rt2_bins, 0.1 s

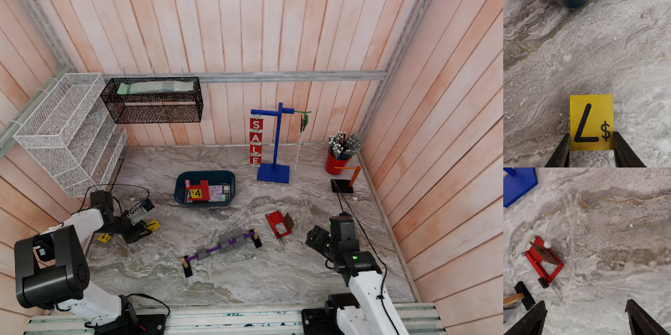R 220 -285 104, 60 8 -80, -41 -83 -39, 76. L 307 322 48, 32 -39 -86, -76 -65 1, 39. Camera -114 -51 893, 64 -2 -77, -3 -100 0

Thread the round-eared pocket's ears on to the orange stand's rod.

0 122 119 126 129 137 116 43 128 128 128 128 128 128 161
